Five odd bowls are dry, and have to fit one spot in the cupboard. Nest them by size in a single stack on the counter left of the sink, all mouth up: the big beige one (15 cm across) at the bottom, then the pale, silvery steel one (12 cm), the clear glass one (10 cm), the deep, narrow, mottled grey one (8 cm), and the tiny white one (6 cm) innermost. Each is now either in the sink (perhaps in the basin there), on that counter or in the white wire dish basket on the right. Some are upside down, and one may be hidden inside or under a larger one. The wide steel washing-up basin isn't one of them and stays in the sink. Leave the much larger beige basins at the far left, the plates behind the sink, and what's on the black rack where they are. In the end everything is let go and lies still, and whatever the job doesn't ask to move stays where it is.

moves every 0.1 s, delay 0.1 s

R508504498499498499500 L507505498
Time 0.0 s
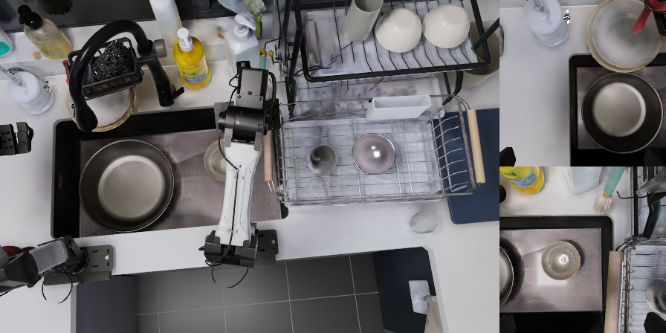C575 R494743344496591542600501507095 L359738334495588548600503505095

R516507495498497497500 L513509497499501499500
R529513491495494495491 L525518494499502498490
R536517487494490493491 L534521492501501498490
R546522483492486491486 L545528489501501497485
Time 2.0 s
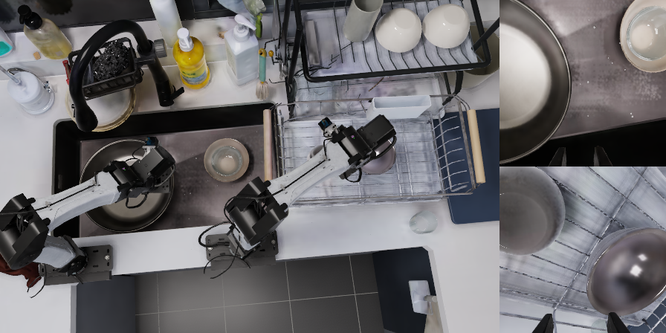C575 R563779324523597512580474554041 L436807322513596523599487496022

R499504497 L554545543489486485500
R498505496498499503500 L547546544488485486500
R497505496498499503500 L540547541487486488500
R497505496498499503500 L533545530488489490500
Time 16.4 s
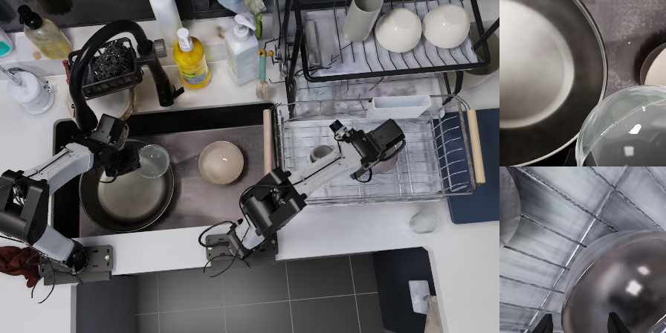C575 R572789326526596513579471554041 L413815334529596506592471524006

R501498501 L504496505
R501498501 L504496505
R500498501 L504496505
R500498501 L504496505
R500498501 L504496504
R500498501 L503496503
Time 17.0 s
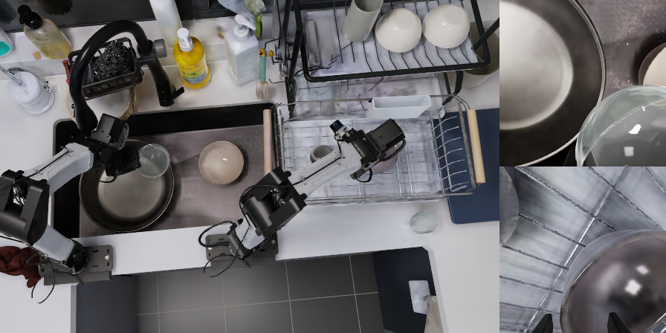C575 R572789326526596513579471554041 L414815335529595506592470524006

R500498501 L503497502
R500498501 L502497502
R499502500 L502497502
R498506500 L502497502
R497508499500500500494 L502497502
R497508499500500500494 L502497502
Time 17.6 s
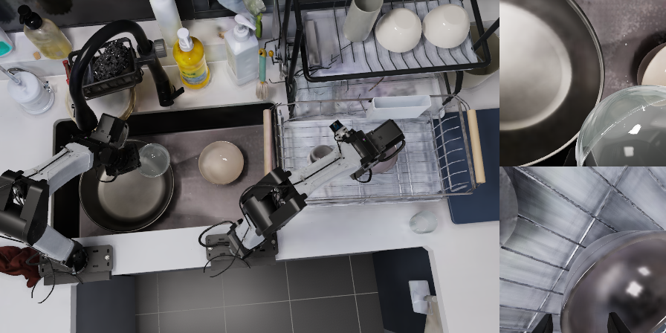C575 R572790326526596513579471554041 L414815335530595506592470524006

R499502500500500500494 L502498502
R500499500 L502498502
R500498500
R500498500
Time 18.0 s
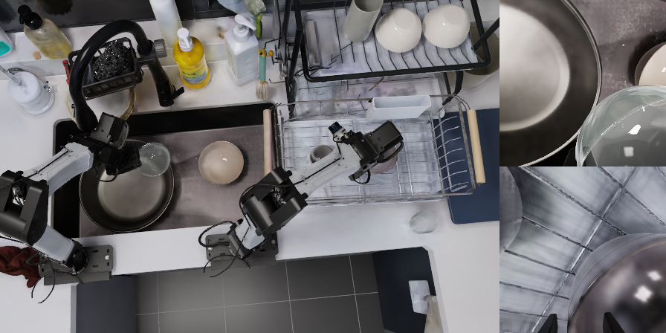C575 R572792326526596513579471554035 L414814335530595507592469524006

R500498501
R500498501
R500498501
R500498500
R500498500
R500498500
R500498500
R500498500
R500498500
R500498501
R501498501
R501498501
R501498500
hold
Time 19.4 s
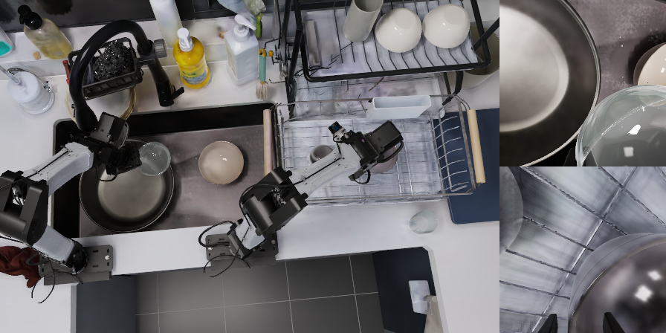C575 R572791326526596513579471554035 L414814336530595507592469524006

hold
R501498501
R501498501
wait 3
R499504500499499502500
R497510499498499504500
R496510499498499504494
R496510499498499504494
R497509500498499503500
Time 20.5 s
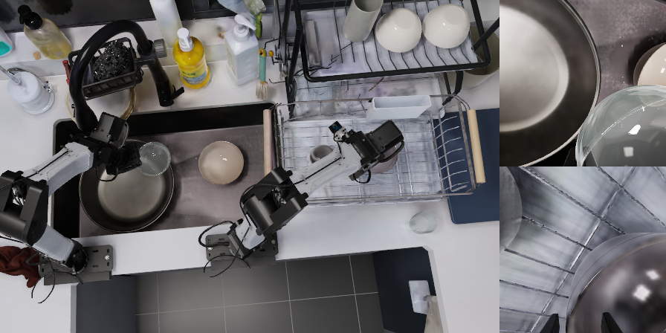C575 R572791326525596513579472554031 L414814336530595507592469524006

R498508500499499503500
R499507500
R499507500
R498507501
R498507501
R498507501
R499507501
R499507501
R499506501499499502471
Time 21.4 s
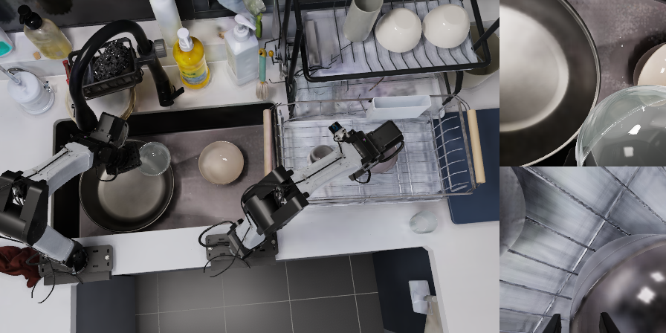C575 R571792326524596512580473554029 L414814336530595507592469524006

R498505501500499501471
R499504501500499501488
R499505500
R498505500
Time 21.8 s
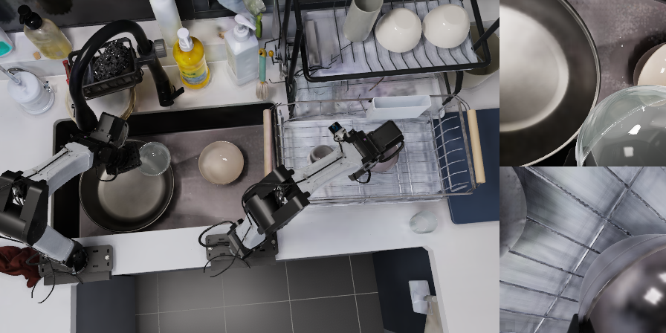C575 R571792326524596512580474554002 L414814336530595507592469524006

R498505500
R498497500 L499501494
R498490500 L499500489
R498479501 L497500481
R500471502 L494501474
R500464501502499499499 L490501474
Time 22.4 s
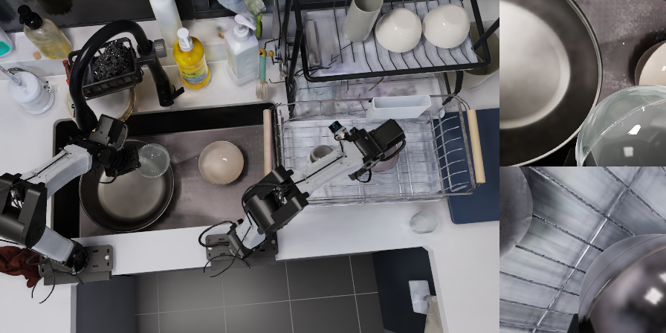C575 R571789325522597511580475555002 L414814333531595507592469524006

R498460500502499498499 L486501477
R496449499503499496499 L482502482
R496436498505499493499 L478502483
R483426499507494491499 L477503486
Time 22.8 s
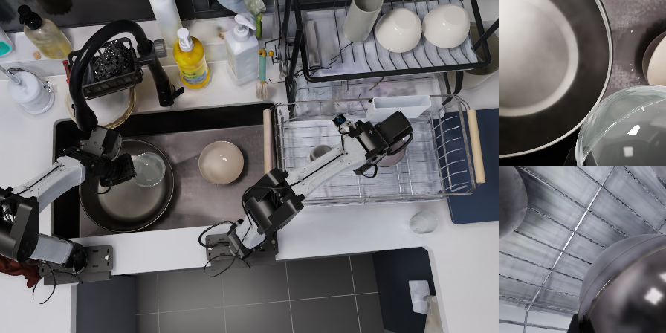C575 R572778326524596512580474554002 L410813327531595508591468525006

R470423500507488490499 L480503486
R446439501505480492499 L488504487499503500495
R430456506503473494499 L493504489499503500495
R418474508502468497499 L496504490498503500495
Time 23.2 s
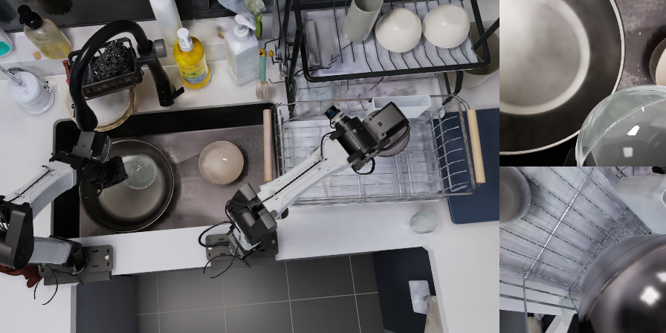C575 R564756326533592521570461560002 L405813325531595509591468526006

R416487506500467498499 L497504491499503500495
R418494504500470500499 L497504492
R419495503501473500499 L497504492
R420495501503477501499 L497504493
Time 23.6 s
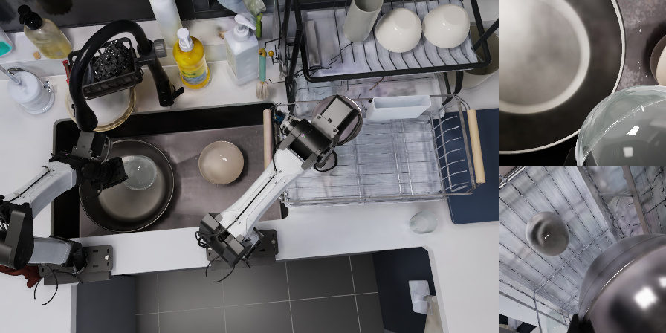C575 R538749329527591531546460579002 L405813325531595508591468524006

R421496498503480502499 L496504493
R422498495504485504499 L496504493
R424499494504490505499 L497504493
R426505492503494507499 L497504493
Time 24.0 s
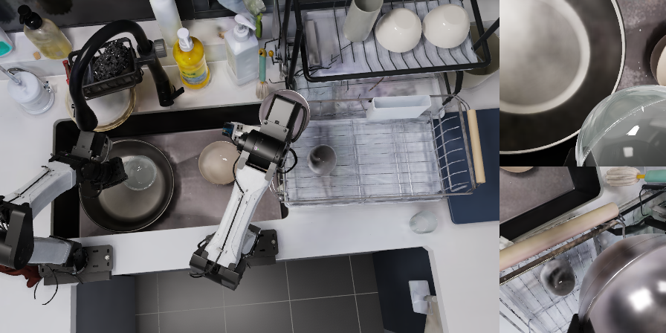C575 R511747330516590540523457587002 L405813325531595508591468524006

R429509492503497507499 L497504493
R437524493501499506499 L497504493
R444536496500500505499 L497504493
R459552502499502503499 L497504493
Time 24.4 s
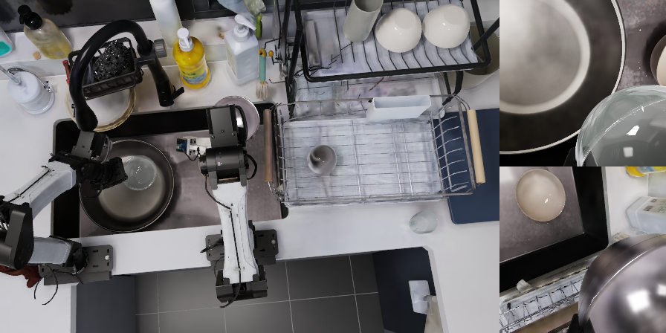C575 R484752327503591540510460591002 L405813325531595508592468524006

R469560509500501502499 L497503494
R481566514500500502499 L498501497
R486567518501498501499
R490567520501496501499
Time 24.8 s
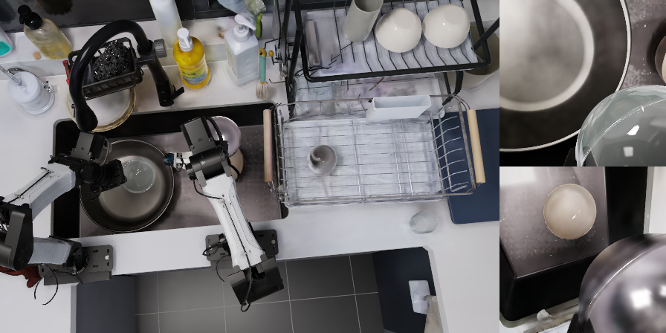C575 R476774324503595530507470595002 L404814323531595507592468524006

R491570521500493501499
R493572520499491501499
R494572520499490501499
R495568520500491501499
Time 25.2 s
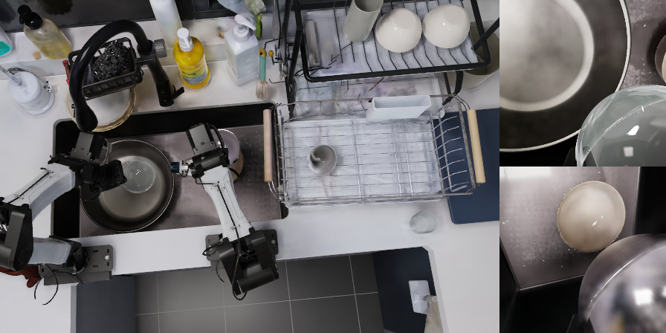C575 R475799325505598520502480598002 L404814323531595507592468523006

R494564520502491502499
R494556519504492502499
R494551518505494503499
R494538517506495503499
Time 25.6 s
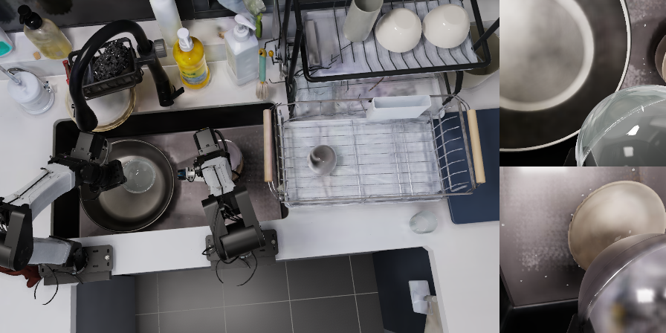C575 R476821326506599513494488599002 L404814323531595507592468523006

R495529515506497503499
R495515513507498503499
R497508509505499503499
R498504504503499502499
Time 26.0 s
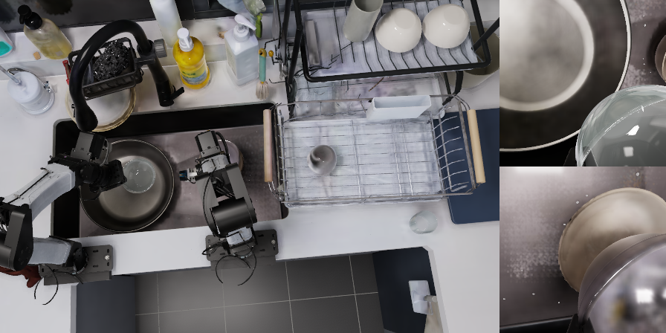C575 R475829329504599516492484598002 L404814323531595507592468523006

R500503500
R501504497
R501504497
R501504497
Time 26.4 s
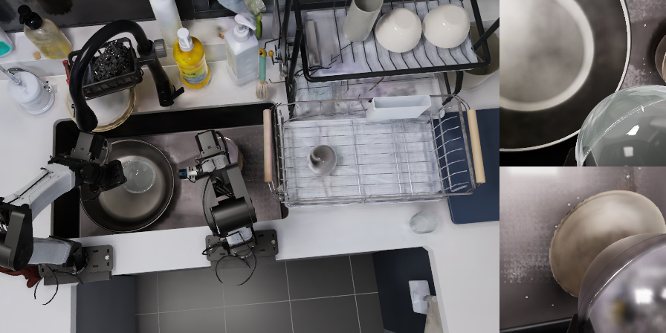C575 R474829331503598518492482598002 L404814323531595507592468523006

R501504497
R501504497
R501504497
R501504496
R501503496
R500501498
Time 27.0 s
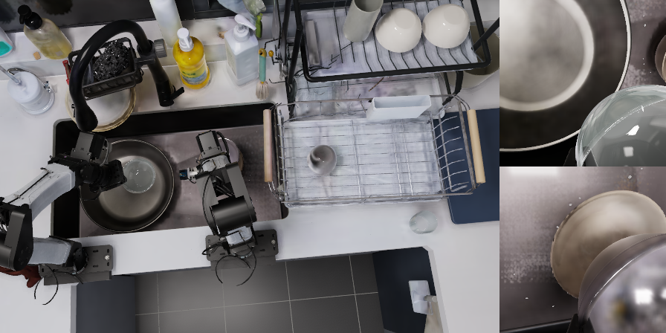C575 R475830330503598518492482598002 L404814323531595507592468523006

hold
hold
R499507501
R498514502499500501499
R498525502
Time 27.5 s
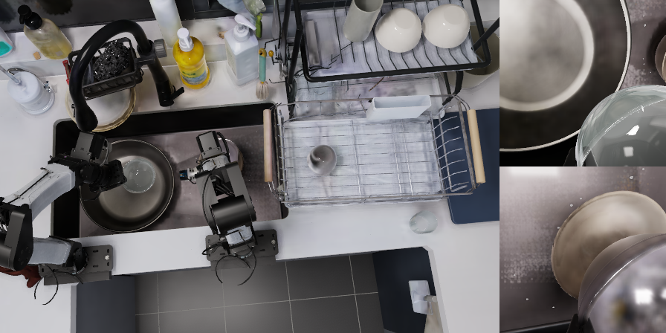C575 R474831330503598517492483598002 L404814323531595507592468523006

R499531502
R499533503
R498533506503500502499
R496526509505500502499
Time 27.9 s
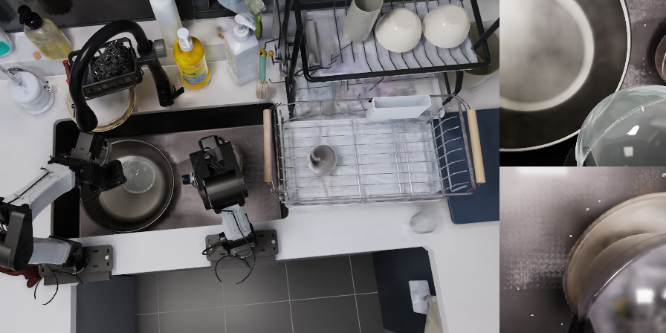C575 R475842328503599513492488599002 L404814323531595507592468523006

R496520511505500502499
R496514511505500502499
R497512508504500502499
R498507506
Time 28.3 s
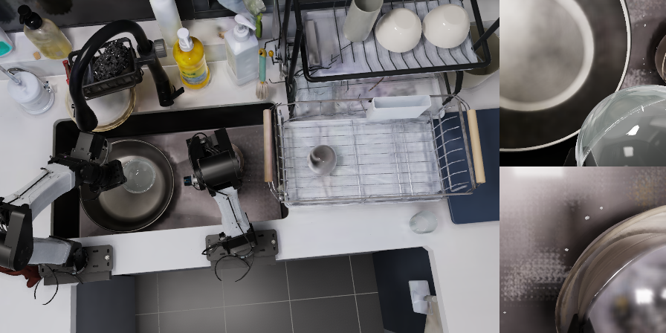C575 R474849330502599516492484598002 L404814323531595507592468523006

R499504501
R501503498
R501503496
R501503495
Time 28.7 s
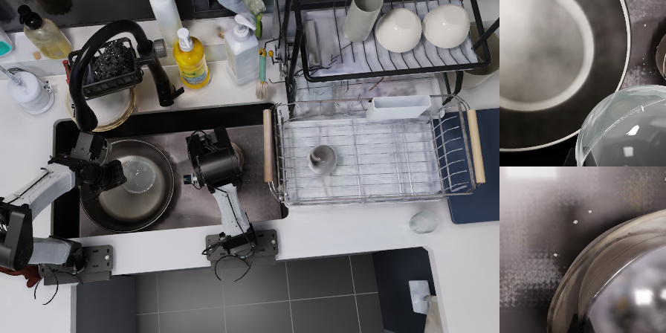C575 R474849332501598519492481598002 L404814323531595507592468523006

R501503495
R501503495
R501503495
R501503495
R501502495
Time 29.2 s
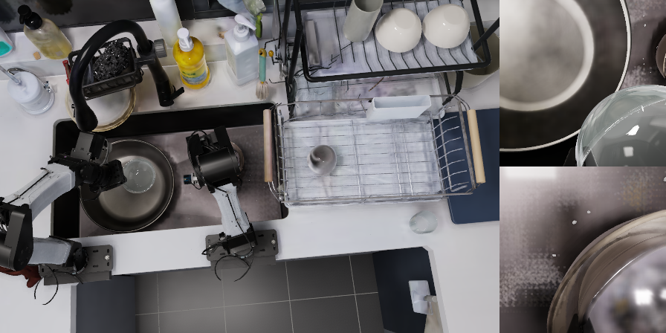C575 R474850332501598519492481598002 L404814323531595507592468523006

R501502495
R501502495
R501502495
R501502495
R501502495
R501502495
R501502495498500499514
R501502495498500499514
R501501496498500499512
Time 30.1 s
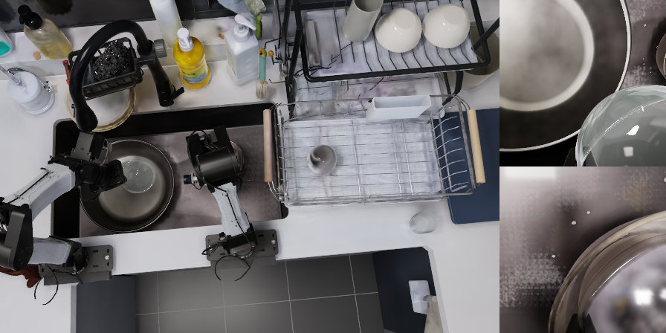C575 R474850332501598519492481598009 L404814323531595507592468523006

R501499498
R500499498
R500499498
R501492497
R501485496
R501472495
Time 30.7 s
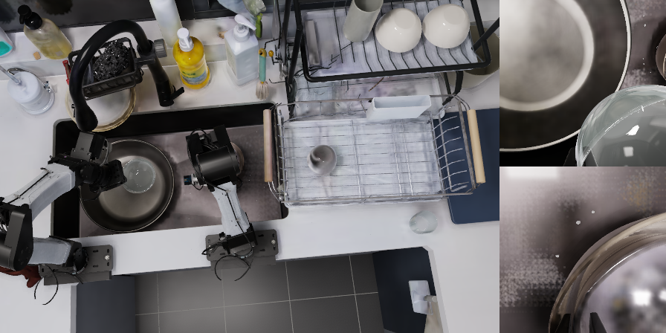C575 R474850331501598518492482598015 L404814323531595507592468523006

R501462495
R500449497500502501500
R501441495499505501500
R503432493498514503505
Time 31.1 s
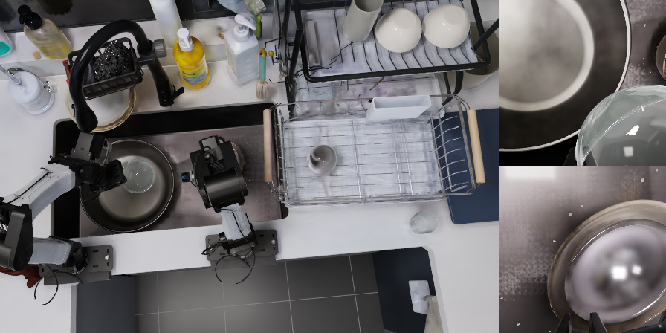C575 R474838331500598520492480598015 L404814323531595507592468523006

R504426494497522505505
R507424491496530507507
R508425488494534508505
R509426485493537508507
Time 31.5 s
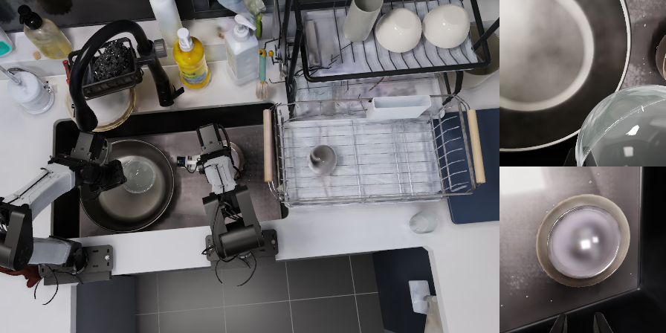C575 R474815334498597524512476596022 L404814323531595507592468523006

R508426484494538509505
R509425485495538509507
R510425486496539509505
R514430488497539509506
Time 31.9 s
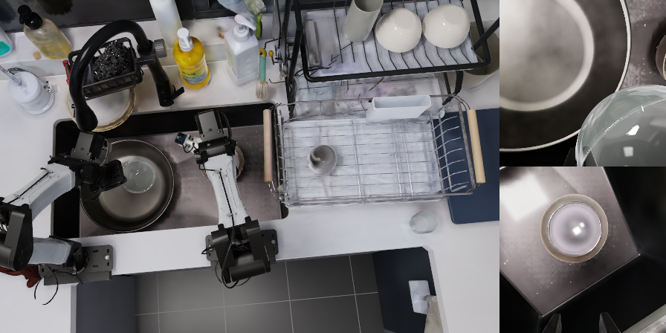C575 R475791333497597523546481587030 L404814323531595507592468523006

R517435488497539509500
R523443488498539509507
R525448489499539508505
R529455491500539507510
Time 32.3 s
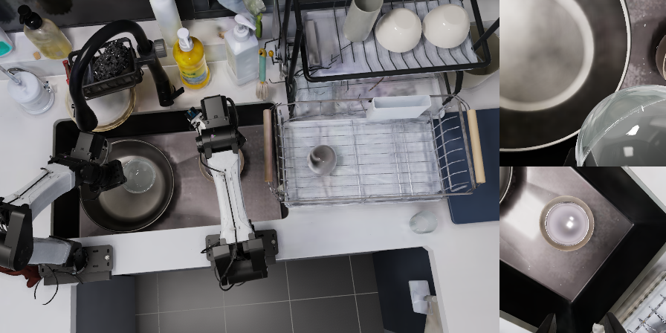C575 R480772333497597523576487563038 L404814323531595507592468523006

R531459493501538507508
R536466495501538506513 L508499502499498501495
R538470497501537506509 L515499504499497501495
R541475498502536505512 L529498509499494502495
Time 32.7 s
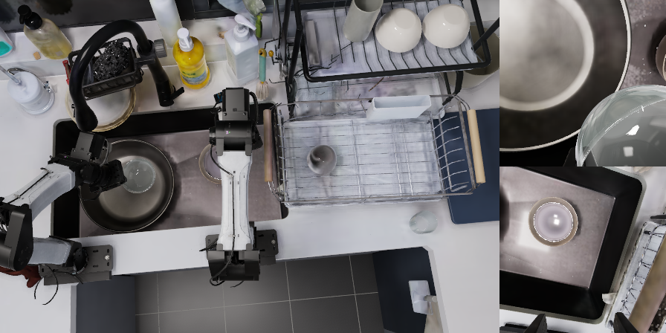C575 R491761332500597523595493529052 L404814323531595507592468524006

R542477499502536505508 L541497515499492503495
R545481500503535504512 L555498522499488504495
R546482502504535503508 L564499527499484505495
R548484502504535503512 L569502529499481506495
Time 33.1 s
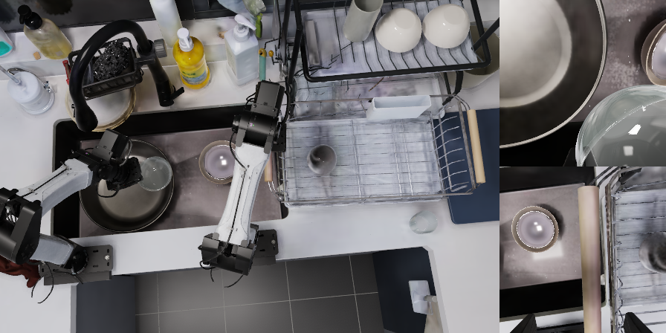C575 R505756332504598521600498491066 L419813325529595505592470527006

R548484503504535502508 L571504530499479507495
R549486504504535502513 L568509530499478507495
R548487504503535502510 L565512528498478508495
R548491503502535502515 L553521522498480508495
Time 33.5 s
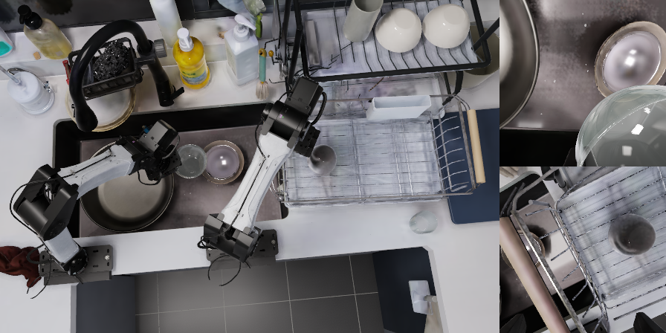C575 R521754333508598519589502455082 L445813333526596507588473539006

R548494502501536502510 L543527517498482509495
R546504500498535503506 L526536510498486508495
R544512499496535505500 L517543507499489508495
R535531497492531507500 L506540505500492506495
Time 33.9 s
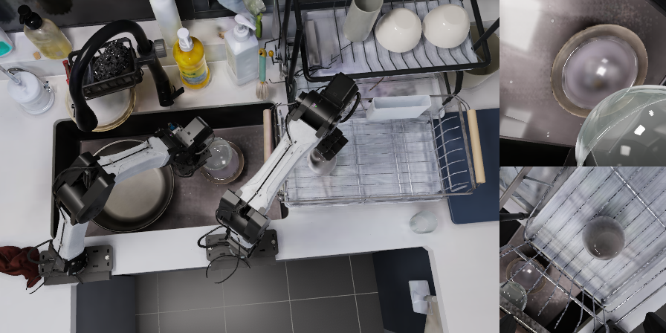C575 R536757334507599513568505427093 L460821338521597508583478551006

R527545495489527508500 L504534506502495505495
R517547496490520506500 L504520507503497503495
R513546497492514503500 L504510507504498502495
R510533499497509499500 L504506506504499502495
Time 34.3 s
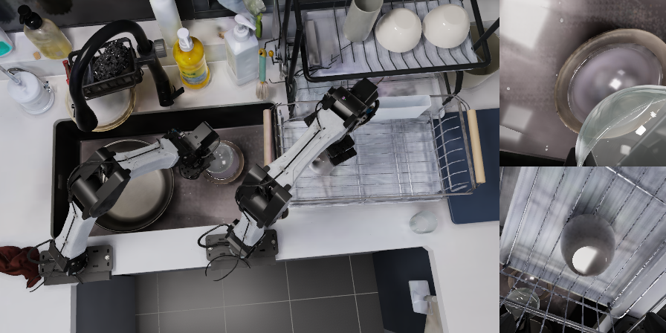C575 R543772333495600500548502412094 L460830338518598506581482555006

R510522500500506496500 L503505505504499502495
R510509502502504494500 L502506504503499503495
R510501502502503494500 L501506503503499503495
R509496501501502494500 L501506503503499503495
